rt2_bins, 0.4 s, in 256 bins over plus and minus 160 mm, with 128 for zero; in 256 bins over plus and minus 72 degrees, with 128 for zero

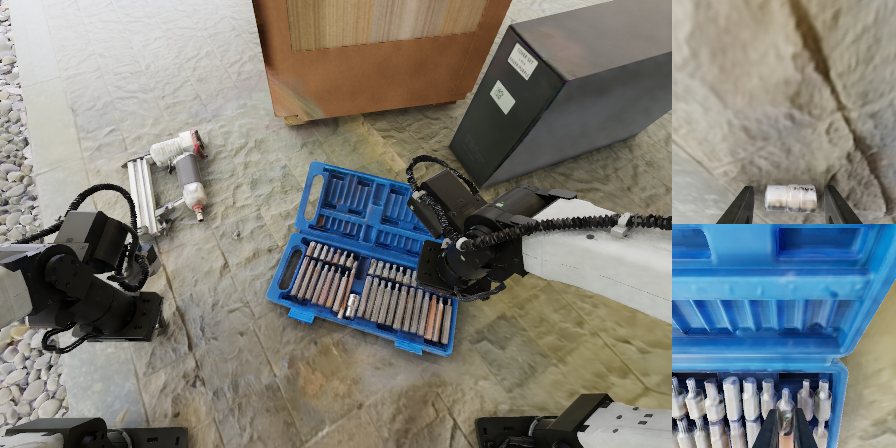R 232 -185 50, 11 -5 -99, -32 -95 1, 10. L 176 307 16, -2 0 -100, -3 -100 0, 45. Camera 56 0 566, 49 -2 -87, -2 -100 1

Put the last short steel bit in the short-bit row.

0 128 128 128 128 128 128 193 128 128 128 128 128 128 206
